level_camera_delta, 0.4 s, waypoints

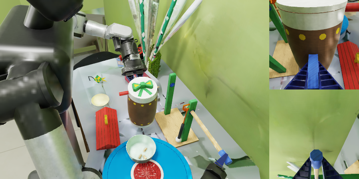R 298 638 376, 71 0 70, -1 100 0, 22. L 16 669 762, 22 45 -87, -97 4 -22, 18. Camera 851, 0 67 75, 100 0 0

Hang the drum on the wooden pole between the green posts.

R500500500500500500478 L536414405531539482482
